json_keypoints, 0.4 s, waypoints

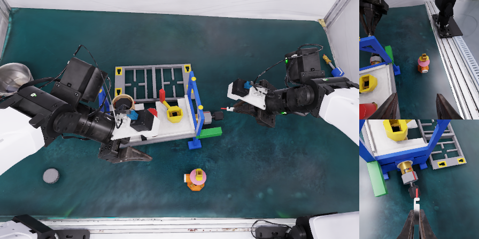R 318 -168 120, 25 63 -73, 97 -21 14, 8. L 189 59 187, -12 -81 -58, -99 16 -1, 49. Camera -14 21 724, 44 -5 -90, -2 -100 5
{"right": {"points": [288.3, -243.5, 208.0, 304.6, -164.8, 117.8, 331.8, -170.8, 121.9]}, "left": {"points": [203.4, 155.8, 256.9, 155.0, 64.5, 186.9, 222.9, 53.6, 187.9]}}

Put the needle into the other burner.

{"right": {"points": [251.9, -206.7, 253.7, 264.2, -146.3, 150.2, 283.6, -145.7, 154.8]}, "left": {"points": [197.5, 155.6, 262.4, 145.2, 64.2, 195.3, 213.6, 51.1, 196.0]}}
